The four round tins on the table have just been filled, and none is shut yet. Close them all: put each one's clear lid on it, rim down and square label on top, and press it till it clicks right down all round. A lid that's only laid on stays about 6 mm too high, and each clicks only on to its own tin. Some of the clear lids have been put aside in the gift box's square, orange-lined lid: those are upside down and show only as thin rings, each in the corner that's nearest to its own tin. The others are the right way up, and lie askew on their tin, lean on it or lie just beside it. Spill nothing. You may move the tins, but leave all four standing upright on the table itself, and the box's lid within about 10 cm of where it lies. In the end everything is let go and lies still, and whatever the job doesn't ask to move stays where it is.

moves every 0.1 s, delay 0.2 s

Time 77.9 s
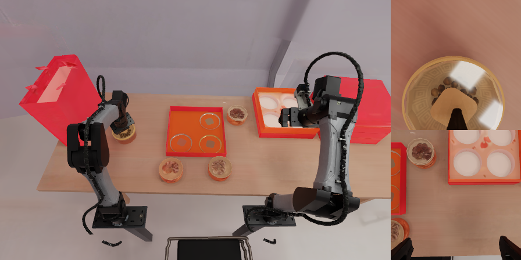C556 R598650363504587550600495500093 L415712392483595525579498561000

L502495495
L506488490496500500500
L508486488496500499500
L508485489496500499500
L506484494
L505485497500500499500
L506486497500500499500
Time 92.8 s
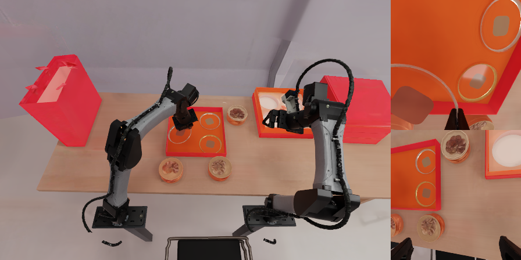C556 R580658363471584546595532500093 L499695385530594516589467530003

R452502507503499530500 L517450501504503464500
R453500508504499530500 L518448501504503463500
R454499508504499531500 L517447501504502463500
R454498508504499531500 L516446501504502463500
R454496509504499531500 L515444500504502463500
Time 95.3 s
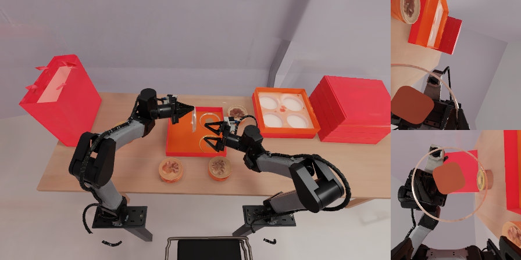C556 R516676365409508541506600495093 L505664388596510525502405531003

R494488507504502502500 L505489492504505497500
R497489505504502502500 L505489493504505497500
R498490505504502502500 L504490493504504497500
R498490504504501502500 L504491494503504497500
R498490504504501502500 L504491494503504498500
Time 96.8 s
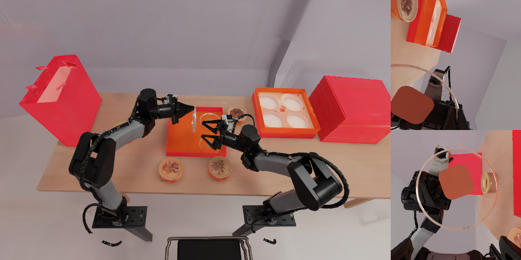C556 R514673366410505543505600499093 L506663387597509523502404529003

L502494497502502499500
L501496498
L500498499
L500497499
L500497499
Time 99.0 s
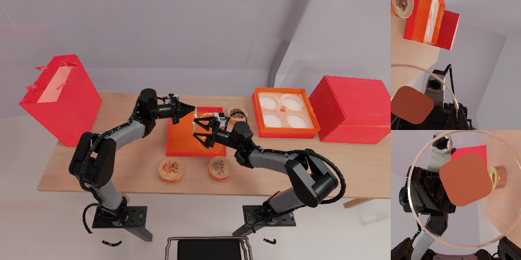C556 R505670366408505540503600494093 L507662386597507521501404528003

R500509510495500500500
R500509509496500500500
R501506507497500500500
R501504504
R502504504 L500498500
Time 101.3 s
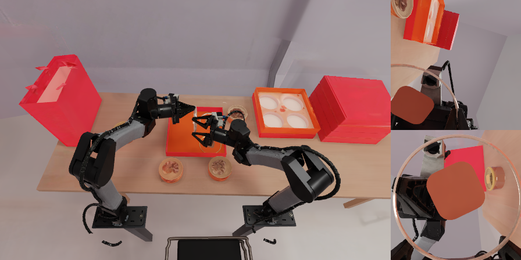C556 R504671368408507539504600491093 L507661386597507521501404527003

R502502502
R502502501
R502502501
R502502501
R502502501
R502502501
R501502501
R500502500
R500502500
R500502500
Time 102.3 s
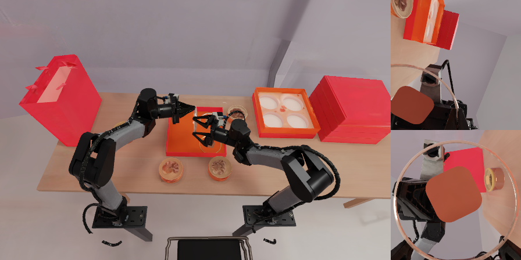C556 R504671369409507540503599490093 L507661386597507521501404527003

R500502500499500500495
R500502499500500500495
R500502499500500500495
R500501499500500500495
R500501499500500500495
R500501500500500500495
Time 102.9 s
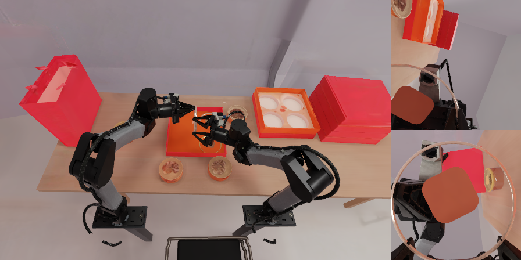C556 R504672369409507540503599490087 L507661386597507521501404527003

R500501500500500500495
R500502500500500500495
R500502500500500500495
R500502501500501500508
hold
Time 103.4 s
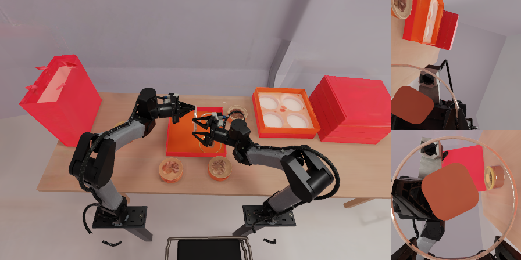C556 R504672368408507539503599490082 L507661387597507521501404527003

R501501500
R501501499
R501501498
R501501497
R501501497
R501501498
R502501498
R502502498
R502502498
R502501498
R502501498
R502501498
R502501498
R502501499
R502502499
R502501499
R502501499
R502502500
R502501500
R502502500
R502502500
R502502500
R502501500
R502502500
R502501500
R502501500
R502502500
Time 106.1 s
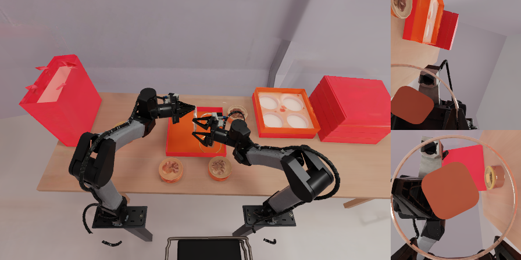C556 R504672368408506539503599490082 L507661386597507521501404527003

R502501500
R502501500
R502501500500501499504
R502501500
R502501500
R502501500
R502501500
R502501500
R501501499
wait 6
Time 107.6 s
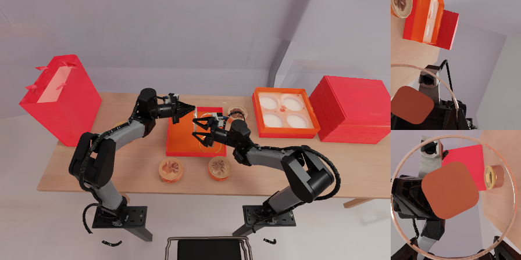C556 R504672368408507539503599490081 L507661386598507521501404527003

hold
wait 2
L500500501500500500525
L500501501500500500525
R500501500500500500504 L500500501500500500516
R499500498
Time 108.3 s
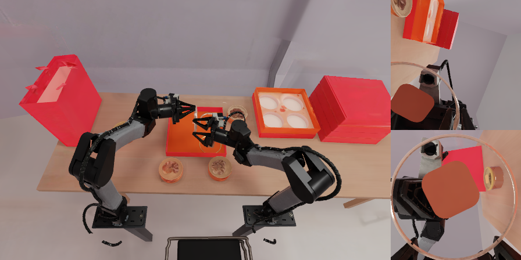C556 R505672368409507540504599490081 L507661386598507520501404527019

R498499497
R498499497
R503499497 L497500502
R508499498 L493500502
R519499497 L484499501
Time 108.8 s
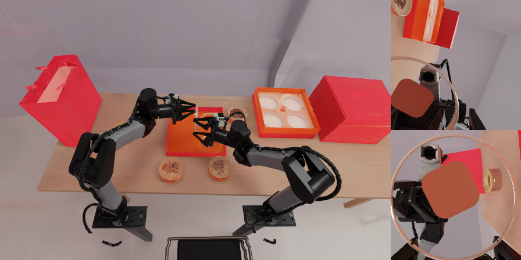C556 R505672369409508542504599489080 L507661386598507520501404527027

R528499498501497501500 L475499501
R524502492502494496500 L465496501
R513504486504491492500 L459491498
R497509478506487486500 L471489495
R488516475507486481500 L485490493
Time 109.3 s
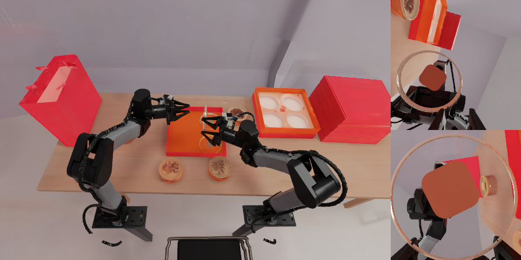C556 R514673370411509545505599490080 L499663387597508521501404529027

R483520475508485478500 L497494493
R480518476509485477500 L500496494
R480515477510485477500 L500496496
R482515478510486476500 L500496496
R484516479510487476500 L500496497
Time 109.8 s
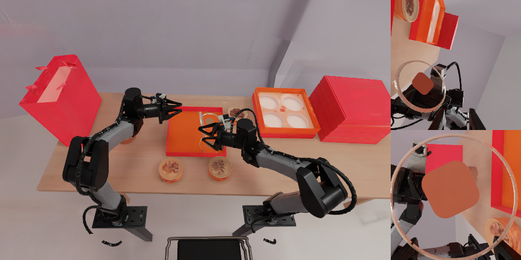C556 R511679362410528533531595504080 L493661387598507521501404528027

R484516479510488476500 L500496497
R485517479510488476500 L500496497
R485516480510488476500 L500496497
R486516482510489476500 L500496497
R486518483510489475500 L500496497
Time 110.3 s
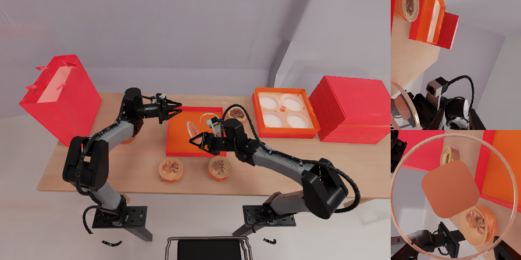C556 R506684355416548526554582521080 L493661386598507521501404528027

R487522483509490475500 L500496497
R487524483509490474500 L500497498
R488523484509491475500
R487520485509491475500
R488519485509491475500
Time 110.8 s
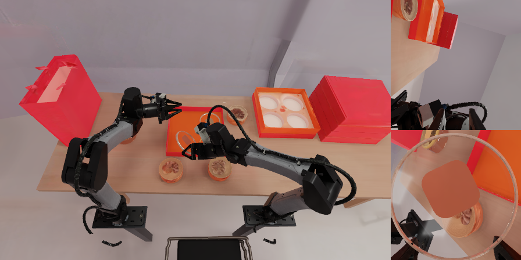C556 R500690346431569524571556542080 L493660386598507521501404527027

R488519485509491475500
R489520485508491475500
R490520485508492475500
R490520485509492475500
R490520484509492475500
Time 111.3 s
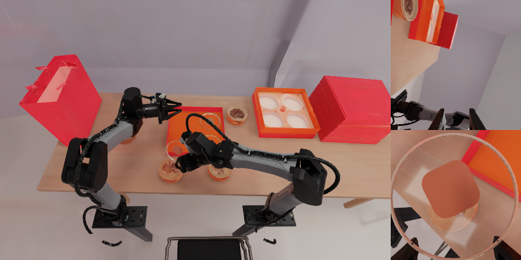C556 R495694340448581527576530557080 L493660386598507521501404527027

R491521485508492476500
R493521488507494478500
R497517493505496483500
R499517497503498489500
R499515500501500493500
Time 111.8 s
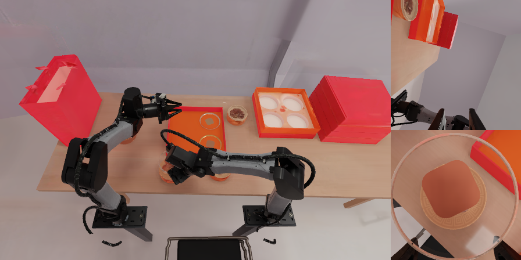C556 R490700333468589533573502568080 L493660386598507521501404527027

R497515500500500496500
R496516499499500497500
R495516498
R495517498
R496519498499500497500
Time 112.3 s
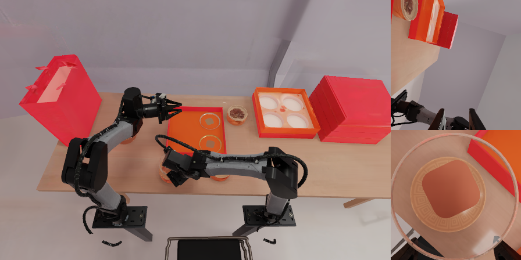C556 R490704334473589536572494569080 L493660386598507521501404527027

R497519497498500497500
R498517497498500497500
R498514496498500498500
R499512496498500498500
R499512496498500497500
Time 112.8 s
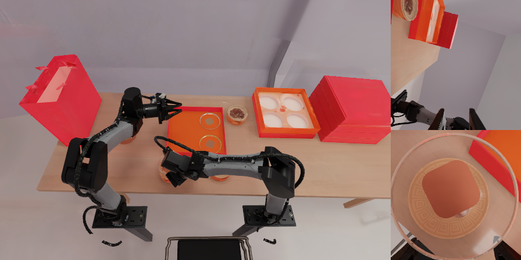C556 R489706335473589536572494569080 L493660386598507521501404527027

R499512495498500497500
R499512495498500497500
R499512495498500497500
R499512495497500498500
R499512495497500498500
R499512495497500498500
R499512495497500498500
R499512495497500497500
R499511495497500498500
R499507495
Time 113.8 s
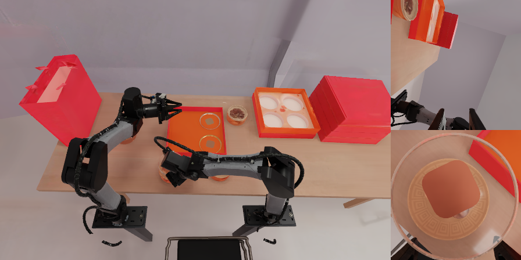C556 R489707335474589536572493569080 L493660386598507521501404527027

R499502496
R499502496
R499502496
R499502496
R499502496
R499502496
R499502497
R499502498
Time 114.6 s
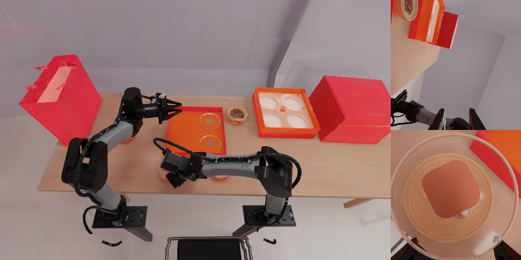C556 R489708334475590535572493569080 L493660386598507521501404527027

hold
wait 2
R499504499
R499506498501500500500
R498506498
R499504499
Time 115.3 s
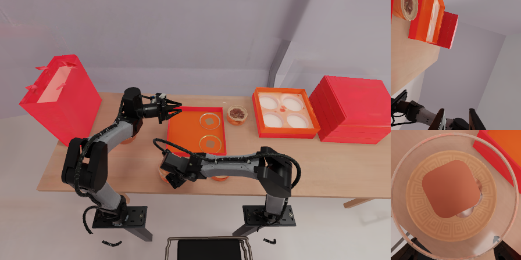C556 R489709333475590534572494569080 L493660386598507521501404527027

R499501501
R500500502
R500500502
R500500502
R500500502
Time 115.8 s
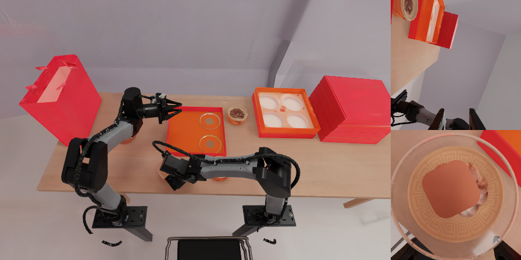C556 R489710332474590534571494570080 L493660386598507521501404527027

R501500502
R501500502
R501500502
R501500502
R501500502
R500500502
R500499503
R500499502
R500499502
R500499502
R500499502
R500499502
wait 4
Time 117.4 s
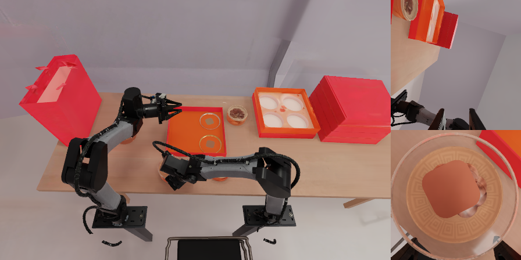C556 R489710333475590535572493569080 L493660386598507521501404527027

hold
R500503501
R500505501499500502500
R501506501
R502509501497500499500
R501509500495500498500
R501508499495500498500
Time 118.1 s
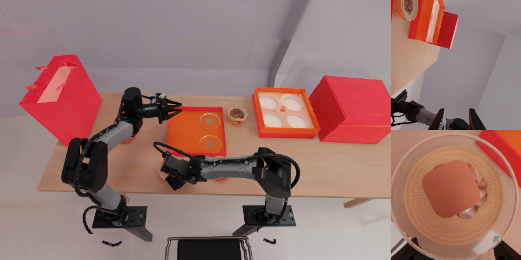C556 R489711333474590535572494569080 L493660386598507521501404527027

R502508498494500497500
R503507497494500497500
R504508497494500497500
R506510496493500496500
R508512495492500495500
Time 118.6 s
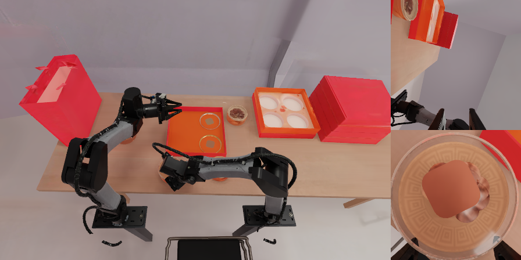C556 R488713333475591535572493569080 L493660386598507521501404527027

R507510495493500496500
R508512495492500495500
R510514494492500494500
R511515494492500493500
R512515494492500493500
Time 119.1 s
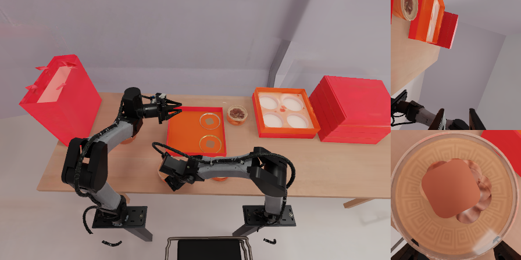C556 R488714333476591532572495569080 L493660386598507521501404527027

R512515494493500494500
R512515494493499494500
R512515494493499494500
R512515494493499494500
R512515493493500494500
R512515494493500494500
R512515494493500494500
R506507497493499494500 L497500499501500502500
R501500500493499494500 L493500499501500504500
R501500499494499494514 L484498496503500510500
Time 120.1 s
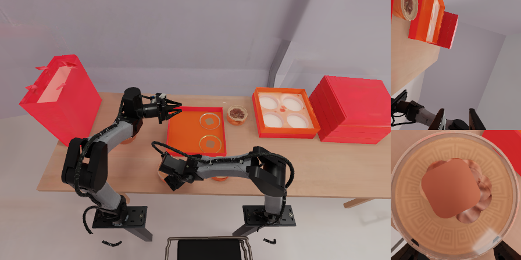C556 R488714333476592532572495569080 L493660386598507521501404527027

R502497499496500496518 L475494494506500515500
R502487497498499500510 L467489492509500519500
R502481496 L462492488509500522500
R503466497 L462502484506500524500
R502451497500500503500 L462510482504500525500
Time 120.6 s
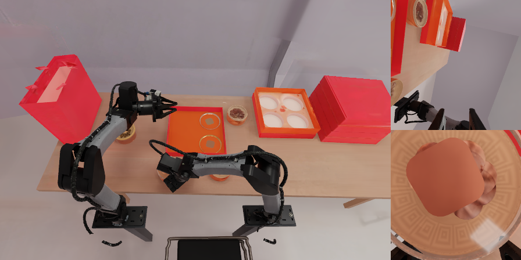C556 R489717332484595525572494569092 L486657385596519522514403521027

R500449499501500504500 L471512483501500520500
R506453511501504505494 L481511486499501514500
R517463522499508503494 L490509489498501508500
R517473520499508501488 L493505494499500505500
R518477527499510502488 L494501498
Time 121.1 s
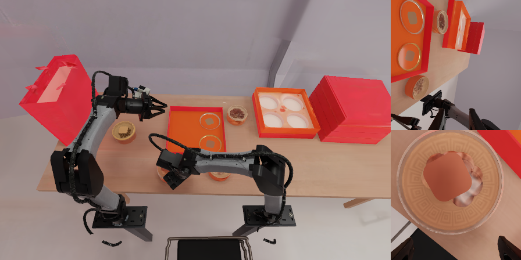C556 R491708332484595525572494569089 L476658381590538523535408516027

R518480528499510503488 L494499500
R520482533499512503488 L495498500
R522483538499513503488 L495497501
R521483539499513504488 L495497501
R519486536499512503488 L495497501
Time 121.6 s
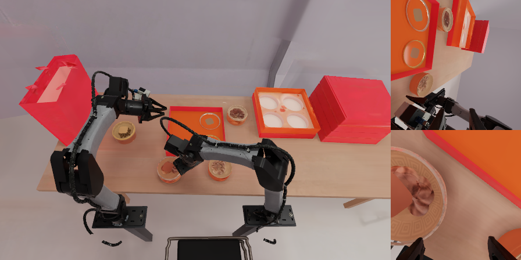C556 R499706345491597524582493557067 L476659380589540522537409517027

R520489536499512502488 L495497501
R520492536498512501488 L495497501
R521495535497512501488 L495497501
R520498533497511501488 L496496501
R517498528498510501488 L497496501
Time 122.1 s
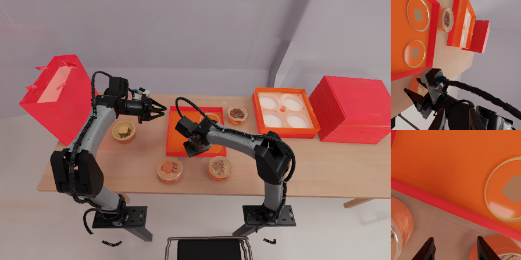C556 R508704360494597524591495541044 L476660380589541522538409517027

R513498523499508501488 L499497500
R509497518499506501493
R505500512499504501500
R502502507500503502500 L499498500
R499503504 L500498500
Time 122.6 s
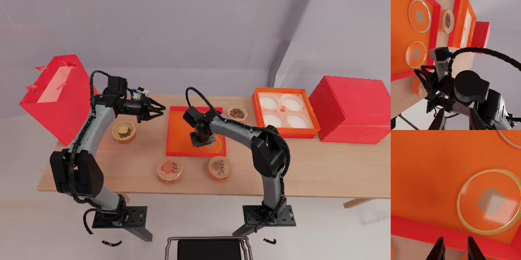C556 R515707371499598522595495530026 L475659380588541523538409517027

R499504503 L500498500
R500507502 L500498500
R501509502 L500498500
R501509503 L500498500
R501506503 L500498500
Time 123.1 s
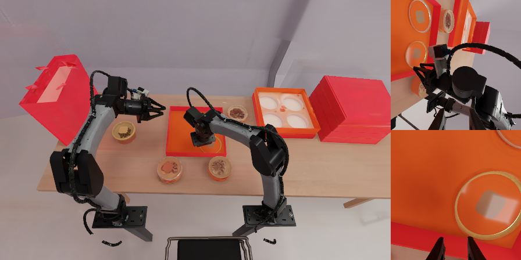C556 R515710371499598521595495529026 L475659380588542523538409517027

R501502503 L500498500
R500500502 L500498500
R500499502 L500498500
L500498500
L500498500
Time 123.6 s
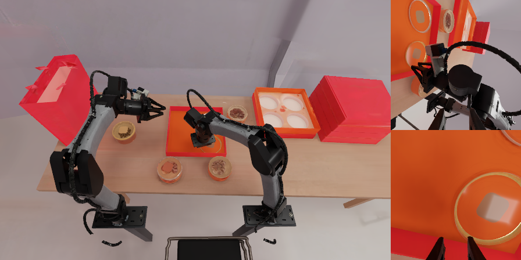C556 R515711372498598521596495529026 L475659380588542523538409517027

hold
hold
hold
hold
hold
